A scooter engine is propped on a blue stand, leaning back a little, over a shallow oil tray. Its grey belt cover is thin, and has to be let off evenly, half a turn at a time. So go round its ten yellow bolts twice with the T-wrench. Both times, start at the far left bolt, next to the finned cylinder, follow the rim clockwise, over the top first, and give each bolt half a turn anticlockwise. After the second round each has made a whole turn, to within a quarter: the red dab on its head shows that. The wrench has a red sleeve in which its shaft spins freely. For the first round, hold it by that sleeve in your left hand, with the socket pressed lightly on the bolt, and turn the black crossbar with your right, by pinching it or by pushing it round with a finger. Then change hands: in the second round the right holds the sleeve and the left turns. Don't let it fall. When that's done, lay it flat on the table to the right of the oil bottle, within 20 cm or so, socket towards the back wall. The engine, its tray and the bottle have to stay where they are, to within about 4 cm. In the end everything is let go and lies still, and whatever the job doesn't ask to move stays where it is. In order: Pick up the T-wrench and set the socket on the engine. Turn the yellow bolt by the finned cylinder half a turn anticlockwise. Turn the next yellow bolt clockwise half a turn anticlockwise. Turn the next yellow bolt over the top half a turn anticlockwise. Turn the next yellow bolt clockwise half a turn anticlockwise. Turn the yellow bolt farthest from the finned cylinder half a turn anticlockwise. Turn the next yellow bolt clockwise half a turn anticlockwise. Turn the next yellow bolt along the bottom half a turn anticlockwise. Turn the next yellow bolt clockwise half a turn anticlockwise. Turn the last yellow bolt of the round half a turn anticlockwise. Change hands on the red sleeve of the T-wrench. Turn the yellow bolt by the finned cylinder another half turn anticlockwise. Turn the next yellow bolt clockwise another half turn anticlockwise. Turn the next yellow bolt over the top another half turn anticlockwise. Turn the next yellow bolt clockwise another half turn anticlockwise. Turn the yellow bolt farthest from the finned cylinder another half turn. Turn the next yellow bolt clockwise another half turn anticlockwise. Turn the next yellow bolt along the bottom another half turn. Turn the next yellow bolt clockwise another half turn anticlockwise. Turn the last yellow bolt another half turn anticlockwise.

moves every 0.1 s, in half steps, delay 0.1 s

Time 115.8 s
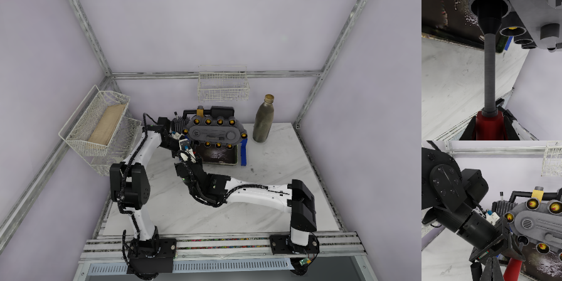C550 R469643355465518592593501536000 L483672376575565509560426531024

R439594465497498490500 L496504504506500503490
R461594465497498492500 L497504506
R483576473 L497504506
R498564482 L499504506
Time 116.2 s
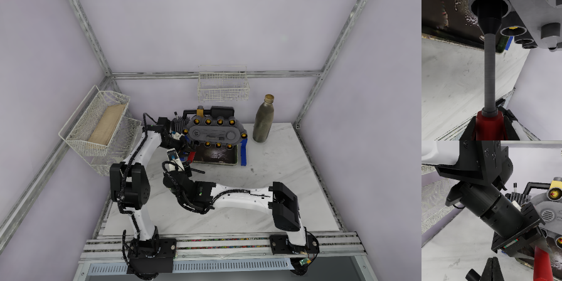C550 R461651350463519591592499538000 L483672376575565509560426530024

R514538477497502494500 L498502500502498502490
R527514467497502492500 L498500496
R550494433497504492500 L498496482500498500490
R571476403497504492500 L497492468
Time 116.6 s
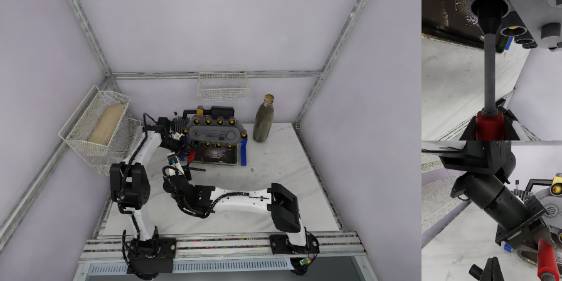C550 R462653346462520591592499539000 L483672376575565509561426530024

R587458396 L496488458
R594450405 L495482448
R588464436502508498500 L494474440498498500490
R581484458501510494500 L494468432498498500490
